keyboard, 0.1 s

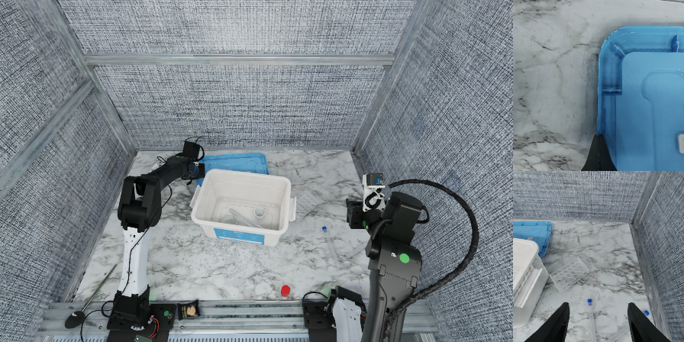R 291 571 365, 3 51 86, 100 -4 -1, 54. L -275 848 694, -5 85 52, 100 0 10, 1. Camera 877, 0 77 64, 100 0 0

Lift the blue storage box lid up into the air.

L> a3 r16 w6 i1 l1 x1
